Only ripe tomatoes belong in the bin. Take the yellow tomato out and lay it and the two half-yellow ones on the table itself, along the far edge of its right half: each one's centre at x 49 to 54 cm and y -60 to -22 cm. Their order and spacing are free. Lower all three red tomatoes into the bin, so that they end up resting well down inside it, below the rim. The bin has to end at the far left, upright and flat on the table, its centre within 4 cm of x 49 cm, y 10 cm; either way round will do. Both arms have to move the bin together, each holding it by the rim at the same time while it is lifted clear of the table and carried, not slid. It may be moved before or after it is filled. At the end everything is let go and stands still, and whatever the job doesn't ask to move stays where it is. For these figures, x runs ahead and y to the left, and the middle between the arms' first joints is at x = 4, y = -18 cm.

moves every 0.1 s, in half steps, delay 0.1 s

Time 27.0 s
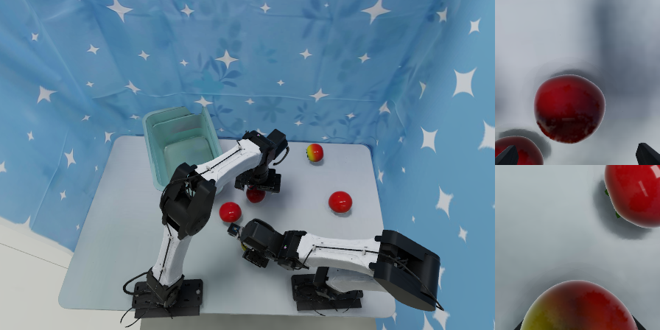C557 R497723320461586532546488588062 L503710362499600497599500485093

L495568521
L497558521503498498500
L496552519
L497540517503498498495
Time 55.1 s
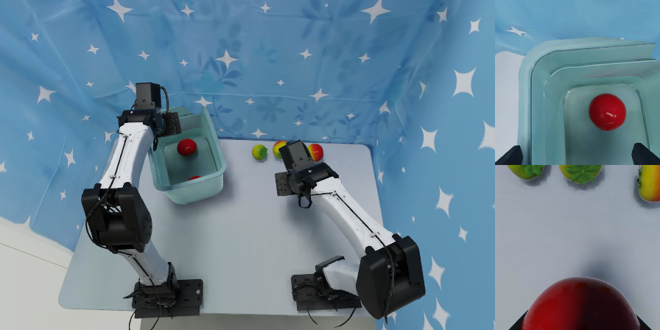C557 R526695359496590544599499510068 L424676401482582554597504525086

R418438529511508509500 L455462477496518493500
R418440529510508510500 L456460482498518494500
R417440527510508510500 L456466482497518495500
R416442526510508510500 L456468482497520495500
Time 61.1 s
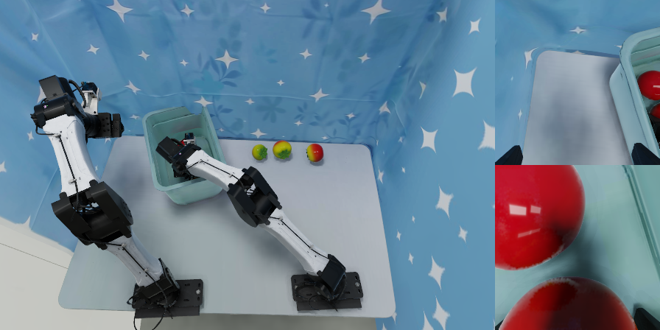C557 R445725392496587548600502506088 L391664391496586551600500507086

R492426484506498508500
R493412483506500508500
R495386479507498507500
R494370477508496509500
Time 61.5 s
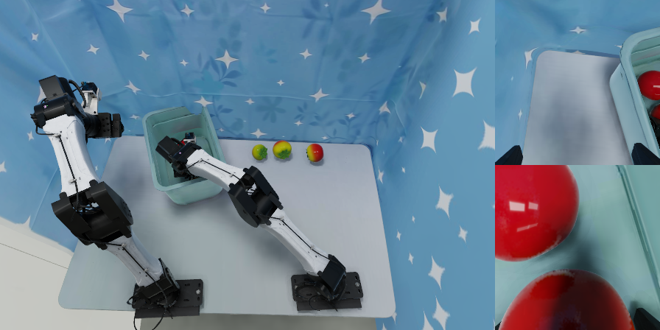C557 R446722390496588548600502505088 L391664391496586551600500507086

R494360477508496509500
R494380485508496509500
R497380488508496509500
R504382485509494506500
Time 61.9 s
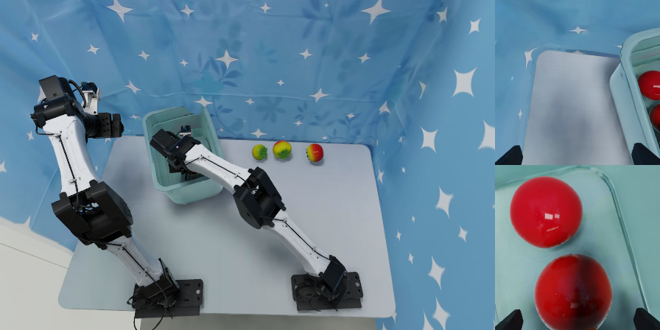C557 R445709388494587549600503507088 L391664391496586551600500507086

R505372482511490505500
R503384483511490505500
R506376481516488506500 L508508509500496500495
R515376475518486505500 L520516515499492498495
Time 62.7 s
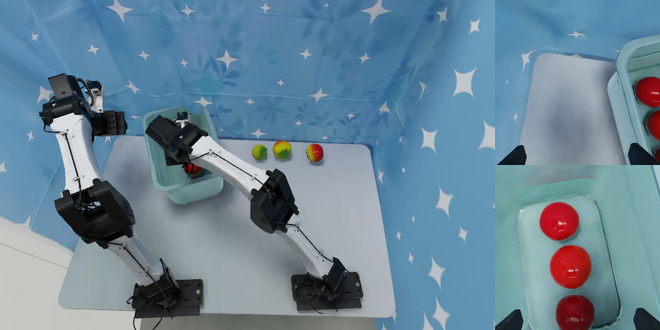C557 R449685381488584553599505514087 L393665393494586551599500510079

R544410482532486507490 L539540522496484493495
R548402492537484516490 L548544528496480493490
R553402503541484521490 L551546533497476492495
R563432508540484519490 L552552537497474492491
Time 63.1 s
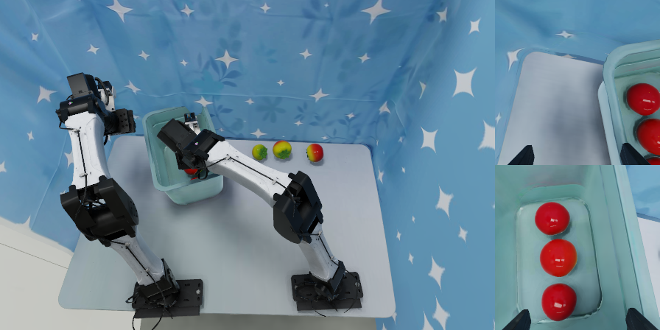C557 R457680376485580557598504521076 L399669397494586550599499515069

R564448517538486520490 L552558537497474492493
R544480526530488516492 L539556532496476493495
R516500528523488513500 L527550525497478495500
R499504527521488513500 L515548519498482497500
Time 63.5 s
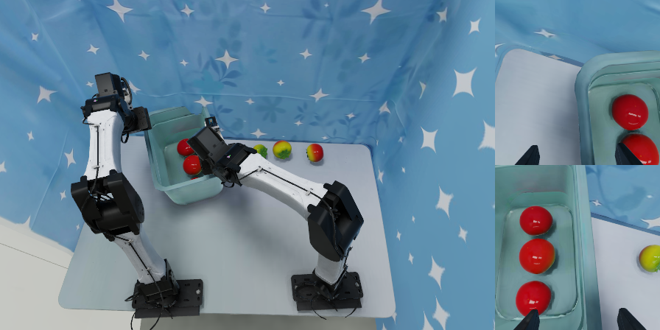C557 R471679375479573565596505526062 L408675403492587549597496523060

R501504523519488514500 L509552513499486498500
R497494524519490514500 L507554510497490499500
R491484526520494515500 L506552508497494499500
R482470524520494515500 L504540507
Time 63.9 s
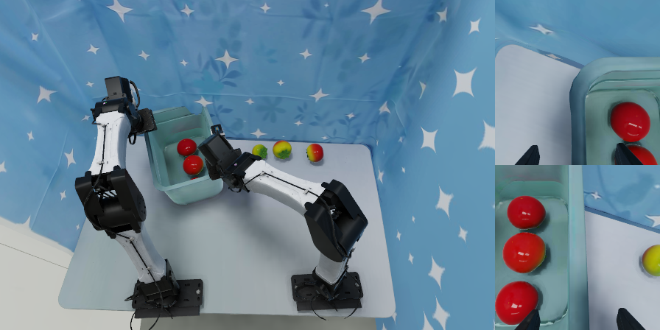C557 R474688376477572565595504530061 L409680405490587548595495530060

R483474521516496513500 L505534504
R486480519512496511500 L505532504
R490482517511496509500 L506530501
R492490513509496506500 L507532500
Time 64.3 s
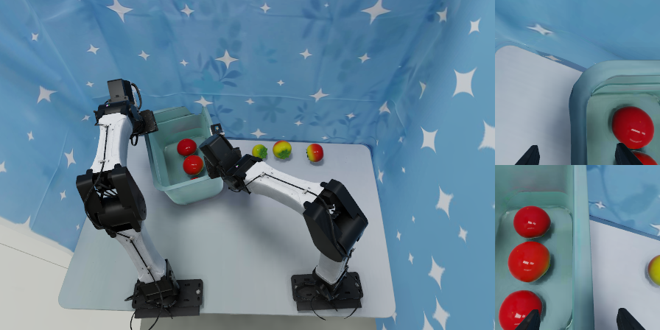C557 R472688379473568568595507531061 L409683407489587549595494530060

R492496513508498504500 L507534500
R490500514508498504500 L507538500
R491504516508498504500 L507540500
R491506516508498504500 L509538499497498499500
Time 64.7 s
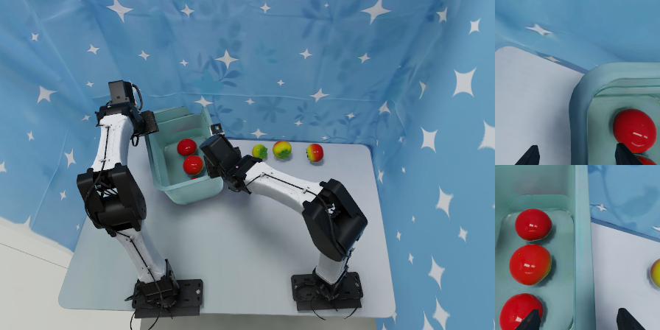C557 R472689379472567568595507532061 L409685407489586549595494531060

R492502517509498506500 L509534499
R493498514508498504500 L508528497
R495498511507498503500 L507518500
R496498508506496501500 L508516497
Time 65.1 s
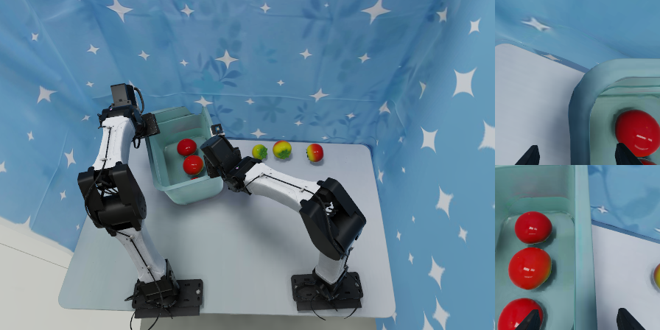C557 R471690381471566570595508531061 L409688408489586549595494531060

R496498508506496501500 L508518494
R497498507 L508518494
R497498507 L508518494
R498498504 L508514494
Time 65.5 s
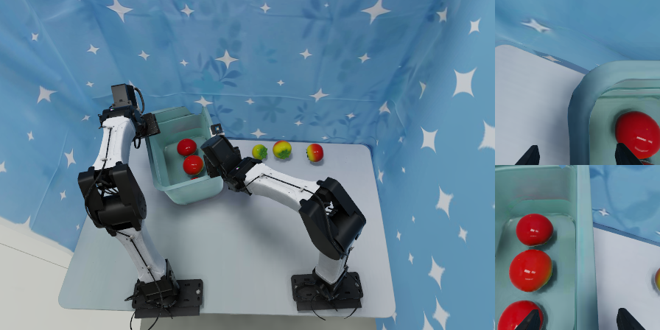C557 R471690381470564570594508532061 L409688408489586549595494531060

L505510497
L501506497
hold
hold
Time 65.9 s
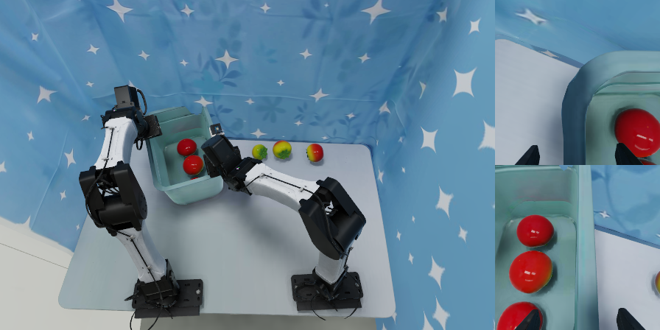C557 R471690382470564571594508533061 L410690407489587548595495531060

hold
R507500503500502500484 L498500501500500500485
R512500504500502500484 L500500500500500500485
R512500504500502500460 L500500500500500500460
R512502499499500498460 L500500500500500500460
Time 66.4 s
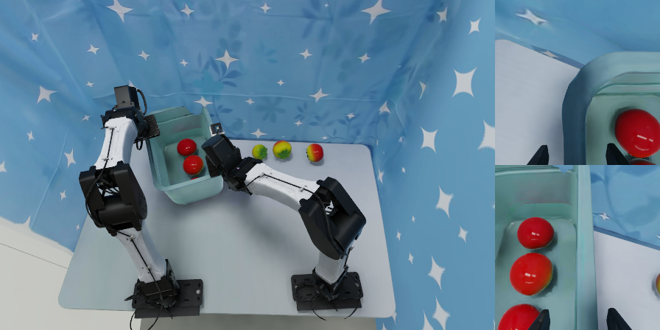C557 R470689382469563571594509533038 L410690407489587548595495531038

R514506495497500495470 L500500500500500500470
R512514489496498493491 L500500500500500500491
R510514486494498495493 L504500502500504500493
R511514488494498495493 L504500502500504500493
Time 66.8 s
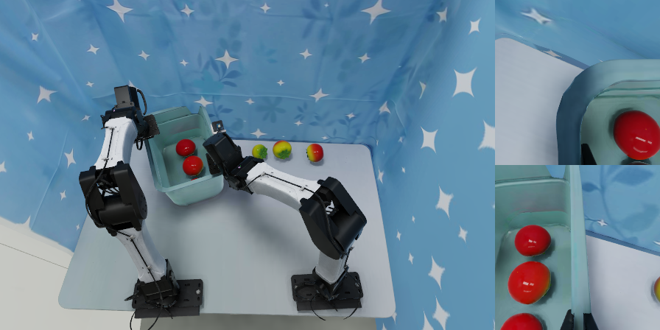C557 R471688384469561573594510532008 L410690407488587548594495534007

R511514488494498495493 L504500502500504500493
R511484488494498495493 L503470501
R511454488495500496493 L503440501503504501493
R511420488 L502406499
R511390488500500500493 L501376497508502502493
R509384484504494499493 L494368477511494502493
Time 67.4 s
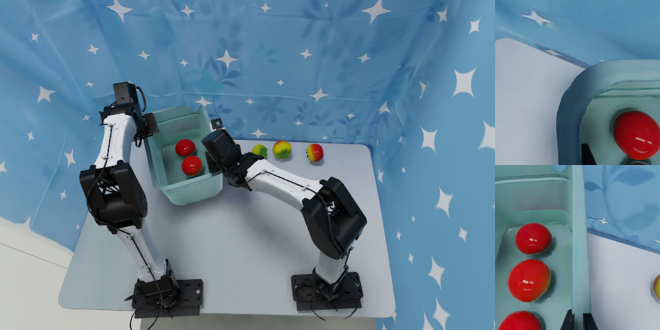C557 R471686383469563571594510533008 L410688407488588545594496533007

R507394478506486501493 L486378454513488501493
R500418478504476499493 L473404431513476501493
R490428485507466500493 L465410417513470501493
R478438500510458500493 L453422409516460502493
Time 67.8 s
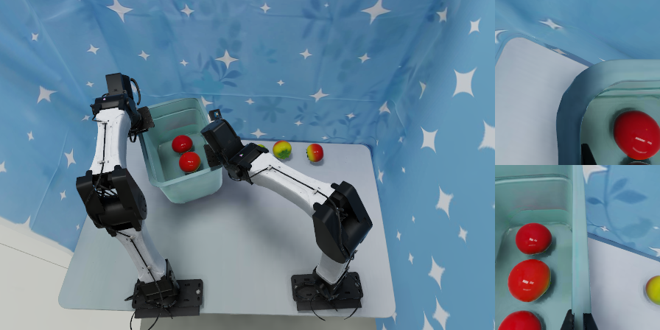C557 R471676382465564568592510538008 L408678402486589544593496538007

R471446515510454500493 L449430411516456502493
R463454535512448499493 L448440419516450502493
R454460553512446499493 L443446430515448504493
R447470565510444500493 L447454439513448505493
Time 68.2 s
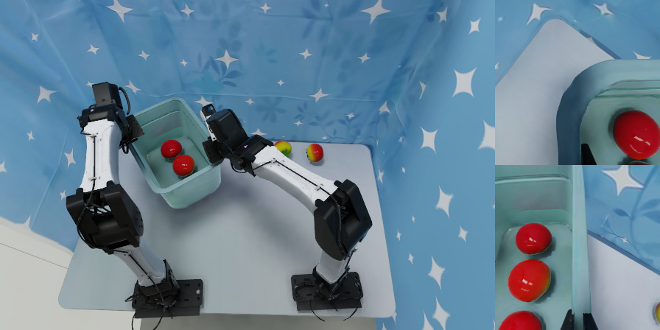C557 R467673384450564559581510558008 L401675390477589540582495557007

R445474569510446500494 L451458446512448504493
R447474568511450502493 L460458455513452505493
R448474566511452502493 L465456459513454505493
R449478564510456500494 L471462461511456505493
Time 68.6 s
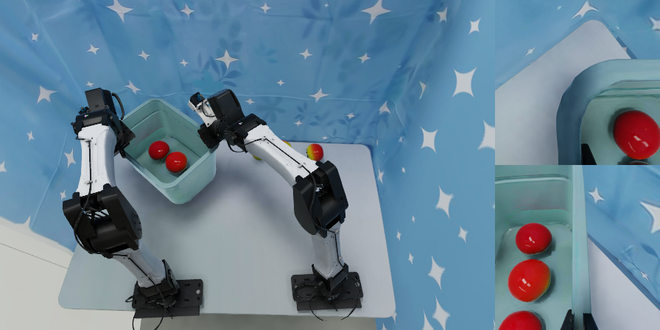C557 R458674395437564544563509577008 L393677384467589533564495577007

R449482564510458500493 L474466465511458505493
R459492550507464500494 L480474470508466504493
R471502539504472499493 L488484475505472504493
R485510525502482496493 L495494479504482502493
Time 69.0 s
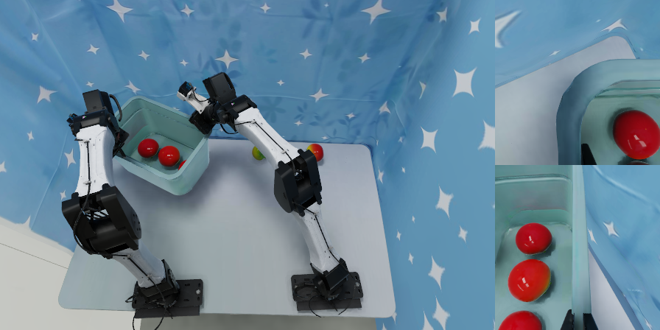C557 R449675406428562531545508589008 L388677382459587528546493588007

R494516516502488496493 L500500483503488501493
R503518508502494496494 L502504489
R506514508 L502498496
R505512511506500498493 L501496502505500504493
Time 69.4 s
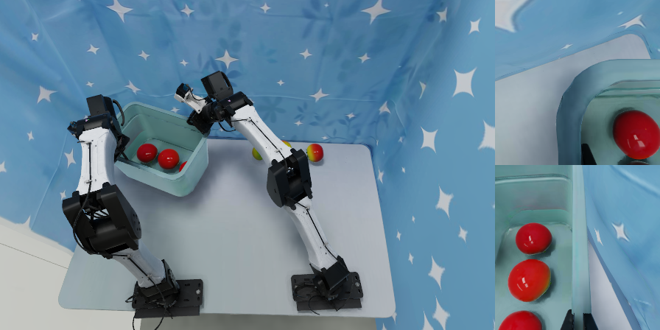C557 R447679408427563525539509592008 L388682379459588523540495592007

R506510513507500500493 L499494506508500504493
R507508514509502499493 L498492508508500504493
R507508514509502499493 L500494510509502503493
R507506514509502499494 L499494513509502503493
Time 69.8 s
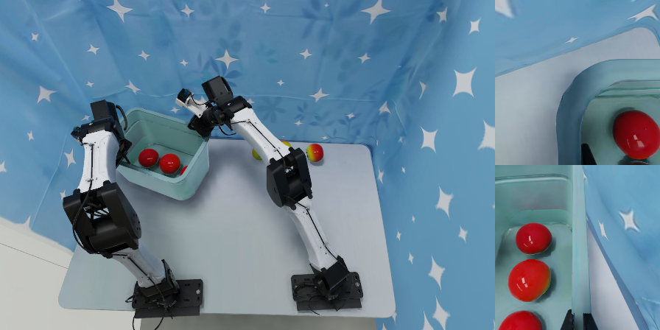C557 R447685407427564522538512592008 L388686378459589520539498592007

R508504516512502499493 L499494513512502504493
R510508515512502499493 L499498513511502505493
R512516511508502497493 L502506511508502502493
R513520505505504494493 L505510504
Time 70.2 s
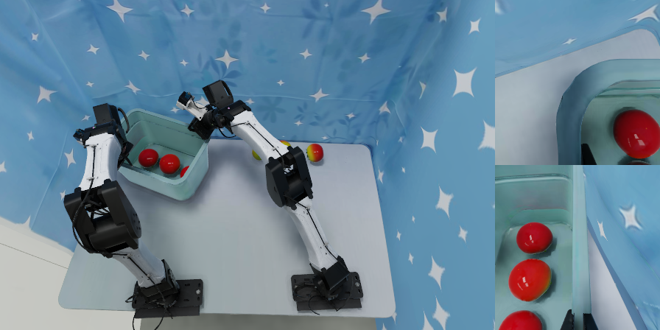C557 R446688408425562523537510592008 L388689379457588521539496592007

R515526504503504493493 L506516498
R512526504500502493540 L505514497500502500540
R512526504500502493540 L505514494499500498540
R511524502500502493531 L504510492499500498530
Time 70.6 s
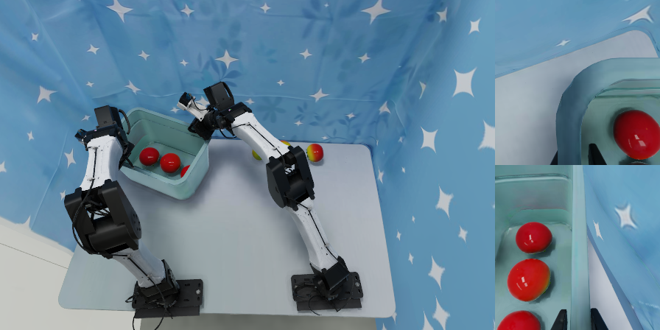C557 R447688409426562526539508592019 L388690380457587525540494591019

R507518500499500496505 L501502494500498500505
R508518497497500495500 L501500494
R508518494496502493500 L500498493
R508518494496502493500 L500498493
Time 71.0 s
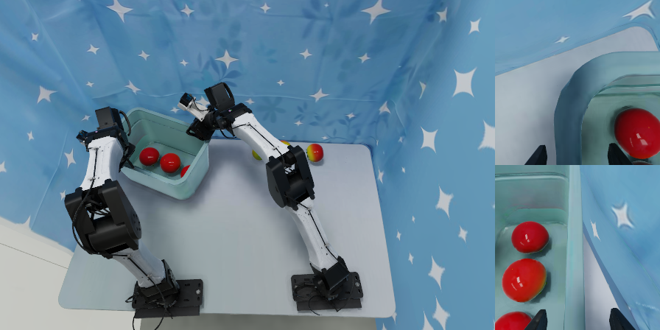C557 R447689410426561527539506592050 L388692380458587525541494591049

R508518494496502493500 L500498493
R519484492496500493500 L507464488
R530450487497500495500 L512428485501498502500
R540420485497500495500 L515396483
R548394485498502497500 L516372484504498502500
R538388489 L514394481
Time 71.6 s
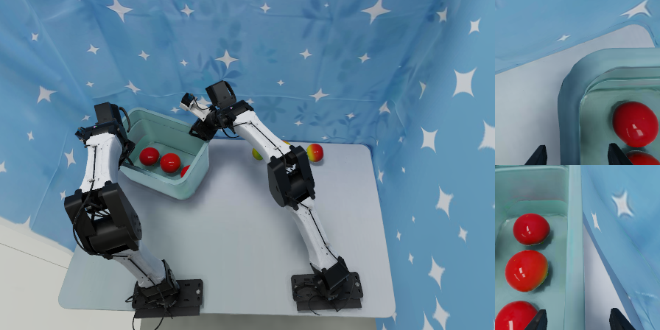C557 R451688409429566525539508592050 L390685379459588524542495591049

R523396487503500505500 L510428476
R506420481504498507500 L508468473493496500500
R499436481504496507500 L503482479496496501500
R497440485506496508500 L499480488
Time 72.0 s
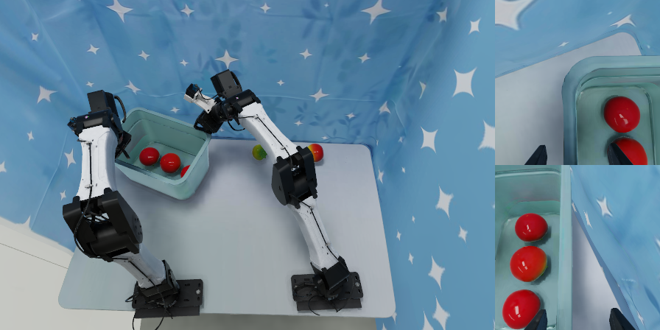C557 R455682409430567525541509591050 L392676378459588524542494591049

R495436489508496509500 L496478493
R493434490508498509500 L497478495
R492432491510498510500 L497476495
R493436493510498510500 L496478498
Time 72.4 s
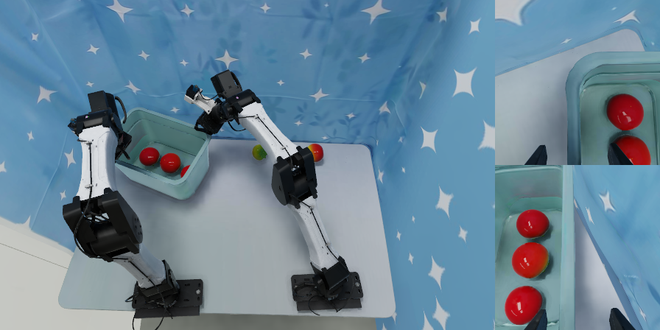C557 R456681408431568524541509591050 L392676377459588523541495591049

R493446493508498509500 L496480498
R492464496504498507500 L499486498
R493488497 L499494498
R497508499
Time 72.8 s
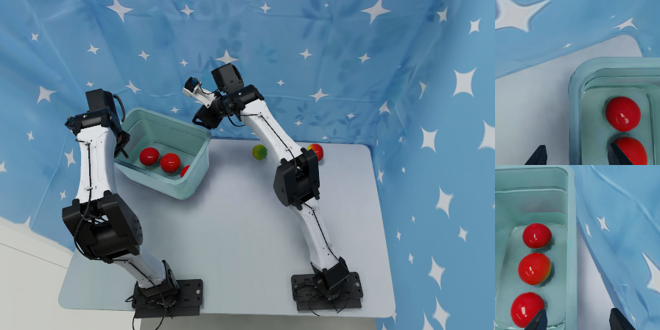C557 R455672408428564527540506592050 L392673377458587524540494591049

R500518500
R500516500
R500516500
R500516500
R500516500
R500514500
R501514502
R500514500
R498514501
R498514501
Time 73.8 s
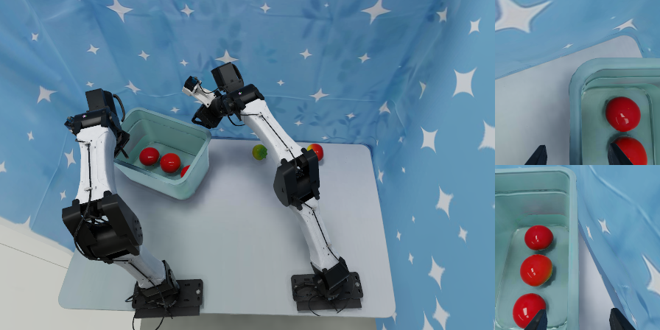C557 R455672408428564527539506592050 L391673377458587524540494591049

R499512503
R499512503
R499512503
R498508501
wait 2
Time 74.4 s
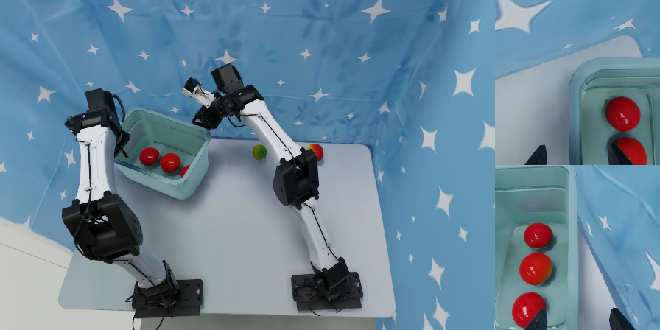C557 R455674408428564526539507592050 L391673377458587524540494591049

hold
hold
hold
hold
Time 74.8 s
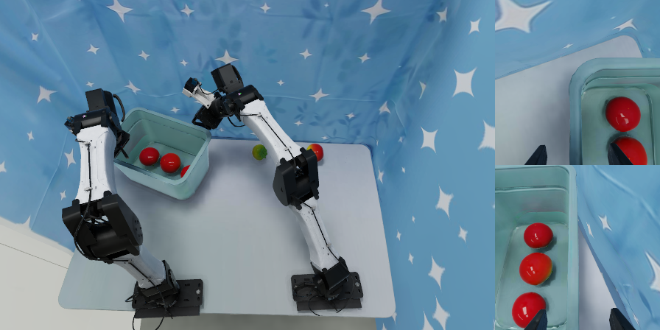C557 R455674408428564526539507592050 L391673377458587524540494591049

hold
hold
hold
hold
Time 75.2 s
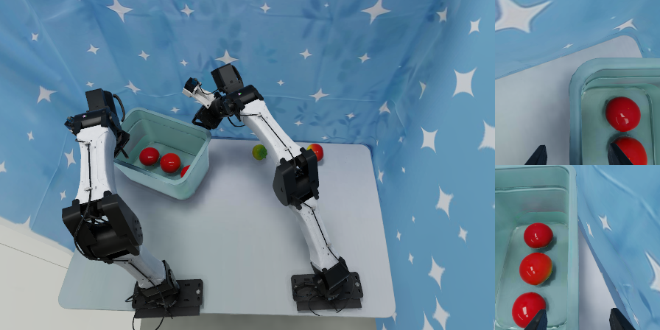C557 R455674408428564526539507592050 L391673377458587524540494591049

hold
hold
hold
hold
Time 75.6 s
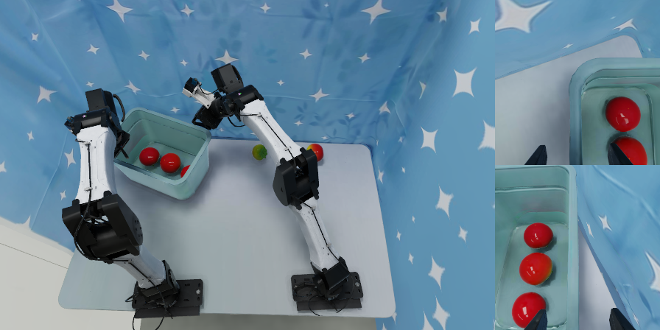C557 R455674408428564526539507592050 L391673377458587524540494591049

done
